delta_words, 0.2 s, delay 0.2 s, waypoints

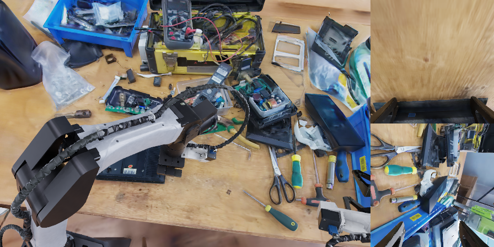R 349 521 93, -6 61 79, -4 -79 61, 70. L -43 683 209, -16 99 -1, -9 -2 -100, 93. Camera 701, 0 91 42, 100 0 0

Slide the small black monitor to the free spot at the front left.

R left 1 away 1 tipaway 1 L left 81 up 8 away 6 tipaway 1 ccw 4 tipleft 5 open 1
